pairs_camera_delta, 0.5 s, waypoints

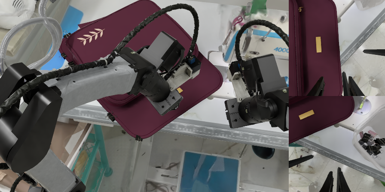R 222 41 845, -14 12 98, 97 -18 16, 12. L 64 11 866, 36 26 89, 55 71 -44, 41. Camera 821, 0 -58 -82

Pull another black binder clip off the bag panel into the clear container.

R: position x=-79 y=-94 z=+108 rotation rx=+7.3 ry=+0.0 rz=+1.6 grip=-12 | L: position x=-151 y=+44 z=+31 rotation rx=-0.5 ry=+0.0 rz=-5.9 grip=+5
